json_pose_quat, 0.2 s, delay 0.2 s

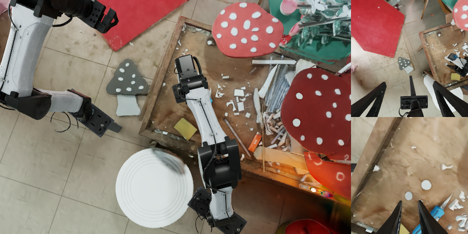R 290 45 44, 11 14 -98, 80 -60 1, 33. L 275 349 309, 44 -2 -90, -1 -100 2, 94. Camera 72 -66 1010, 12 9 -99, 60 -80 0
{"right": {"position": [0.290, 0.045, 0.044], "rotation": [0.036, -0.890, -0.448, -0.080], "gripper": 0.033}, "left": {"position": [0.275, 0.349, 0.309], "rotation": [0.012, 0.974, -0.004, 0.226], "gripper": 0.094}}

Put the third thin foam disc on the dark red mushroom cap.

{"right": {"position": [0.286, 0.047, 0.037], "rotation": [0.036, -0.887, -0.454, -0.075], "gripper": 0.034}, "left": {"gripper": 0.095}}
